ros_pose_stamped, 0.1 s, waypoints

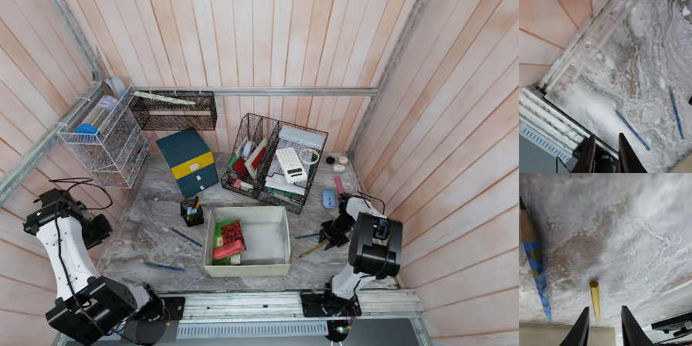R 205 -321 29, -19 32 -93, -90 -44 3, 31. L 176 452 202, 20 16 -97, 64 -77 1, 22. Camera -120 -55 886, 63 -1 -77, -2 -100 0
right_pose: {position: {x: 0.2047, y: -0.3212, z: 0.0294}, orientation: {x: -0.830, y: 0.525, z: 0.168, w: 0.085}}
right_gripper: {position: 0.0306}
left_pose: {position: {x: 0.1759, y: 0.4523, z: 0.2024}, orientation: {x: -0.933, y: -0.336, z: -0.122, w: 0.041}}
left_gripper: {position: 0.0223}

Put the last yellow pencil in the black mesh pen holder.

right_pose: {position: {x: 0.2165, y: -0.3204, z: 0.0128}, orientation: {x: -0.835, y: 0.525, z: 0.140, w: 0.090}}
right_gripper: {position: 0.0313}
left_pose: {position: {x: 0.1755, y: 0.4517, z: 0.2024}, orientation: {x: -0.933, y: -0.336, z: -0.123, w: 0.044}}
left_gripper: {position: 0.0222}
